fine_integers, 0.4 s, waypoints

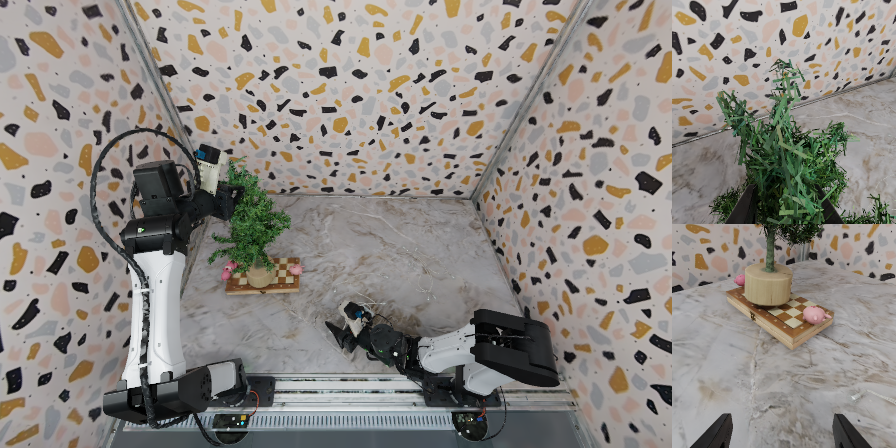R 169 39 104, 62 74 -26, 77 -64 1, 64. L 350 287 418, 85 -38 -36, -40 -92 3, 28. Camera -130 67 873, 64 -3 -77, 0 -100 4
16931,3855,10406,-19494,-9127,-15022,6401,35035,28707,41763,23558,-4601,16042,2812

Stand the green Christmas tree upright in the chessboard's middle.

16911,3858,10381,-19492,-9108,-15002,6432,34698,29535,41548,23475,-4413,16755,0
